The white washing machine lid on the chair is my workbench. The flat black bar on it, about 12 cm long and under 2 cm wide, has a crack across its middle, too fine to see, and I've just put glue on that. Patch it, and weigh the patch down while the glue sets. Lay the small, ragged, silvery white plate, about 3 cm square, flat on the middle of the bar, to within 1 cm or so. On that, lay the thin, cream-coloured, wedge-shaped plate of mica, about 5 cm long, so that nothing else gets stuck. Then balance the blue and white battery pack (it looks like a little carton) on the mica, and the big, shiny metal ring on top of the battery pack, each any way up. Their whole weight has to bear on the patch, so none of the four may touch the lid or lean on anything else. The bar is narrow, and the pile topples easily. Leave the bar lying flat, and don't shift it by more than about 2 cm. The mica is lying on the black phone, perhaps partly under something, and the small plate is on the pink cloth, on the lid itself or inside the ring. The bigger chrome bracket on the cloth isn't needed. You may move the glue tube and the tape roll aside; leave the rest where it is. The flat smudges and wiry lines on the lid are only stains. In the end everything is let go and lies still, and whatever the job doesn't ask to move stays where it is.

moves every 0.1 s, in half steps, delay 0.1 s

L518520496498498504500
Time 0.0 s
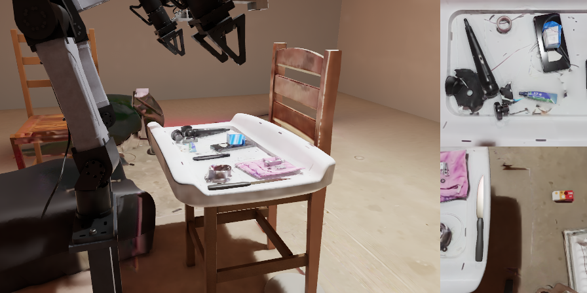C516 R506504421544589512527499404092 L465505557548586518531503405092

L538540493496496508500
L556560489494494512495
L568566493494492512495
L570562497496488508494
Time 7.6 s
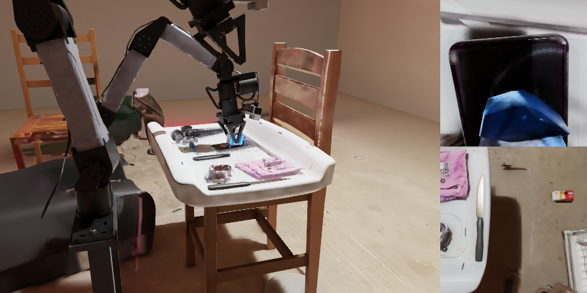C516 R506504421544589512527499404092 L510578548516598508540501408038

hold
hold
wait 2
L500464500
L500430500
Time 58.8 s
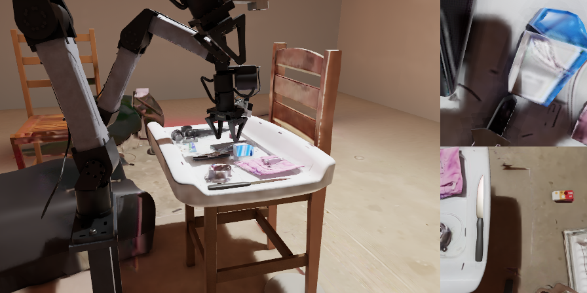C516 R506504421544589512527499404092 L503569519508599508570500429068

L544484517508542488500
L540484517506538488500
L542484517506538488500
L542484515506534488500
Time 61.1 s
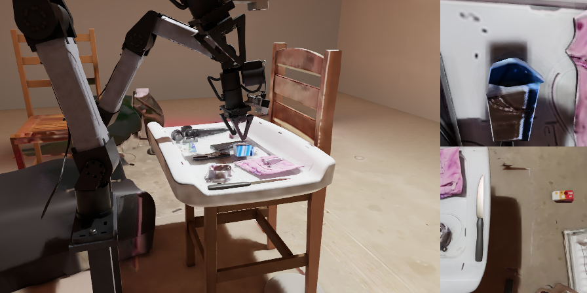C516 R506504421544589512527499404092 L513568523517598508537501407065

L514542510
L508526508500498498500
L502522504
L498526504
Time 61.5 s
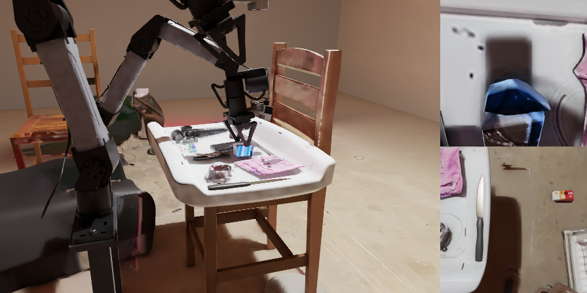C516 R506504421544589512527499404092 L516573524518598508537501407065

L492532504
L486532504
L484534504500498506500
L484534506500498506500
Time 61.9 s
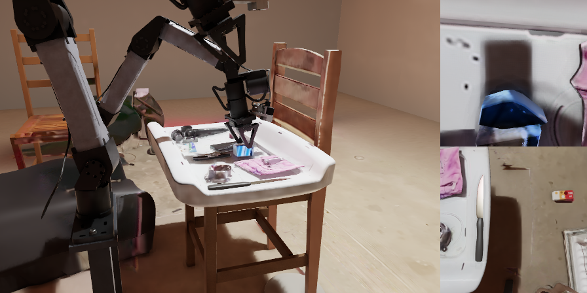C516 R506504421544589512527499404092 L517575524520598508537500407065

L484536506500498506500
L484536506500498506500
L482530504500498506500
L482522504500500506500
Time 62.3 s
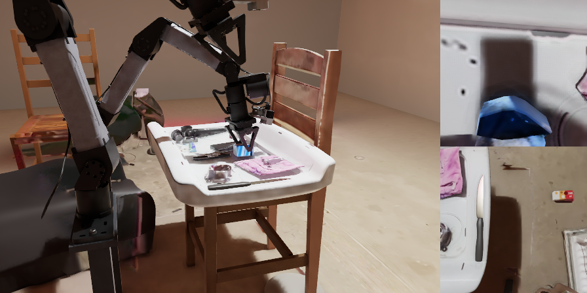C516 R506504421544589512527499404092 L517578524520598508537500407065

L484518504500500506495
L484518504500500506495
L482518504500500506494
L482518504500500506494
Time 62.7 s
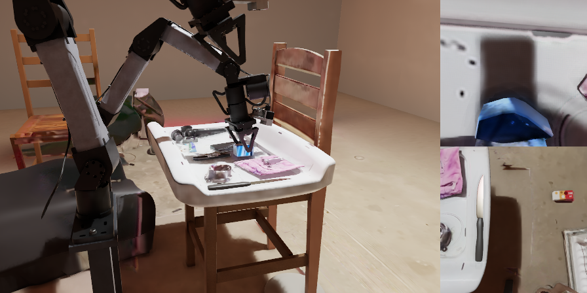C516 R506504421544589512527499404092 L517578524519598508537500407059

L484514504500500506494
L490506502500500504494
L496502500500500502494
L496502500500500502494
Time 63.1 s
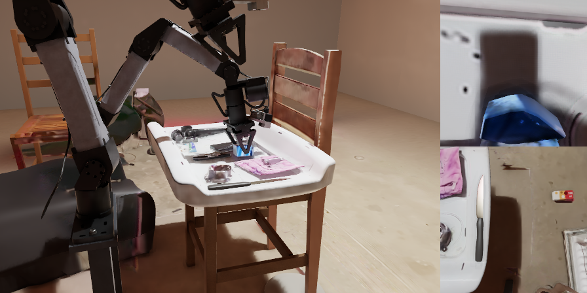C516 R506504421544589512527499404092 L516580525518598508538501407051

L496502500500500502494
L496502500500500502494
L496502500500500502494
L496502500500500502494
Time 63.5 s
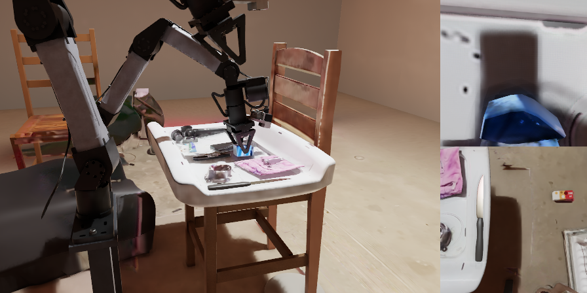C516 R506504421544589512527499404092 L516580525518598508538501407041

L496502500500500502494
L496502498500500502494
L498502500500500500495
L498502500500500500495
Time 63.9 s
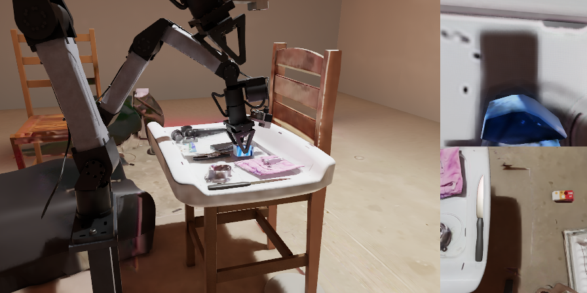C516 R506504421544589512527499404092 L516580525518598508538501407039

L498502498500500500507
hold
L496502500
L496502500
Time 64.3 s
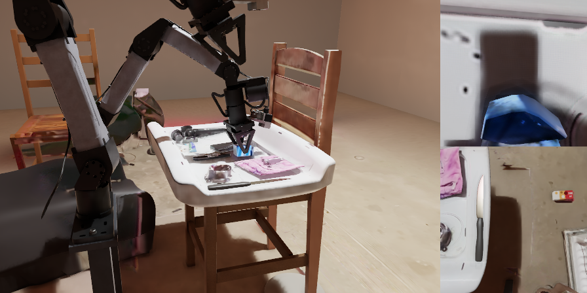C516 R506504421544589512527499404092 L516580525518598508538501407039

L496502500
L496502500
hold
hold
L496502500
L496502500
L496502500
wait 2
L496480500
L496458500
L500428498
L500400498
L490370496500502496500
L476352492500504490500
L444376485500508490500
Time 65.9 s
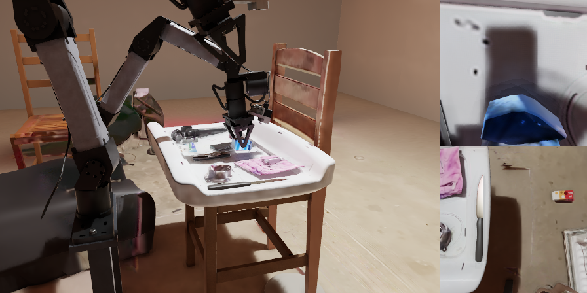C516 R506504421544589512527499404092 L513572525512599508537503407039

L428402481500512488500
L424438481500514490500
L432472473498516492500
L450486471498516488500
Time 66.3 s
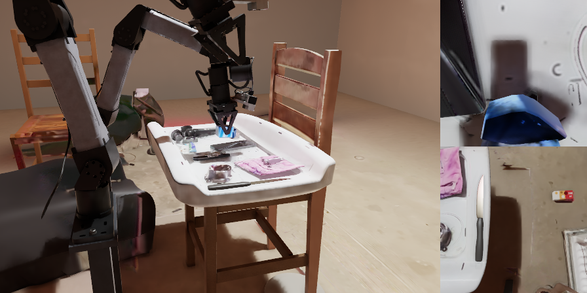C516 R506504421544589512527499404092 L500565525511599508535504406039

L466488472498514482500
L496472474496510478500
L514470474496510474500
L522474476496508474500
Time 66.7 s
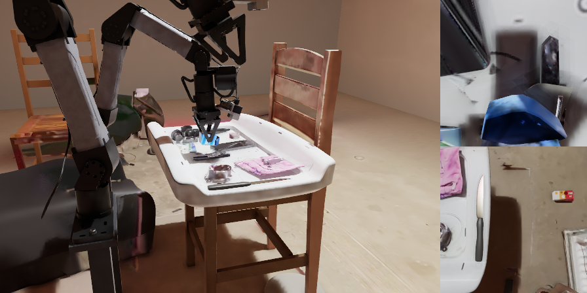C516 R506504421544589512527499404092 L489569523508599508530505405039

L516480476496508478500
L516478476496508480500
L524470478496506478500
L528468478496506478500
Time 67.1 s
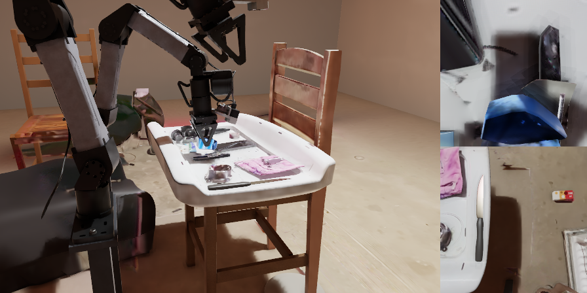C516 R506504421544589512527499404092 L486573522509599508528505404039

L532468478496504478500
L532472478496504480500
L530476478496504480500
L528478480496504482500
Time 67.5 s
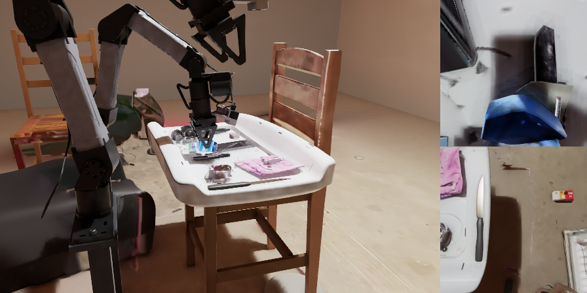C516 R506504421544589512527499404092 L487574521511599508527504404039

L528474482496502482500
L528470482496502482500
L528468482496502484500
L526468482496502484500
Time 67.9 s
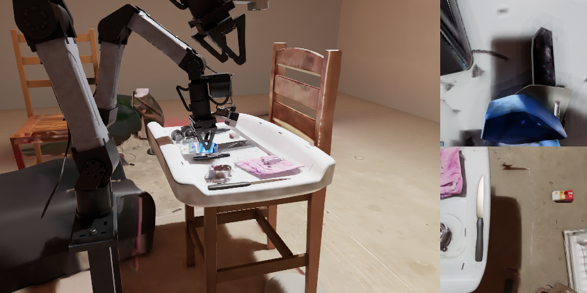C516 R506504421544589512527499404092 L487575521512599507527504404039

L526468482496502484500
L526468482496502484500
L524468486496502486500
L520472490496500488500
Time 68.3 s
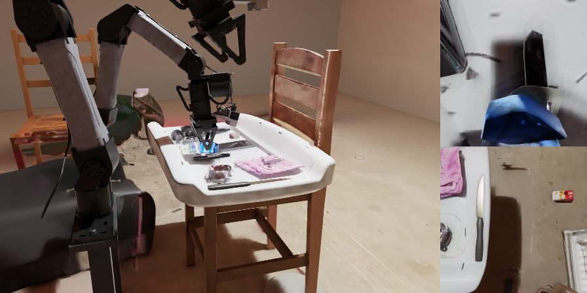C516 R506504421544589512527499404092 L488575520514599507526503403039

L516478494498500492500
L514486496498500494500
L512490496
L508494498
